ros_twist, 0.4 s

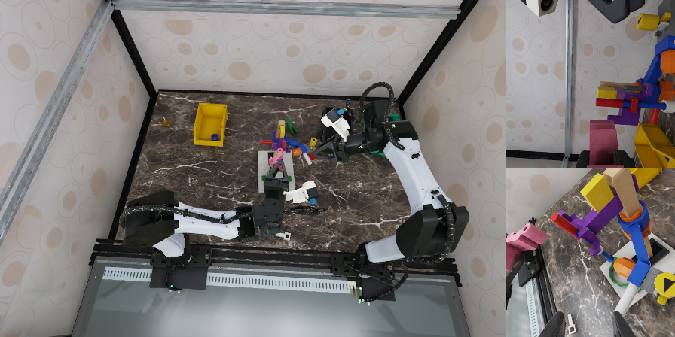R 287 -124 267, 9 83 -54, 77 -40 -49, 36. L 224 -9 278, 99 -14 1, 0 -9 -100, 20. Camera -156 48 978, 46 3 -89, 5 -100 0

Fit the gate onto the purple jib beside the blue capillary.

right_twist: {linear: {x: 0.009, y: 0.001, z: -0.005}, angular: {x: 0.03, y: 0.09, z: -0.02}}
right_gripper: {position: 0.036}
left_twist: {linear: {x: 0.043, y: -0.041, z: -0.006}, angular: {x: 0.17, y: -0.06, z: -0.11}}
left_gripper: {position: 0.000}
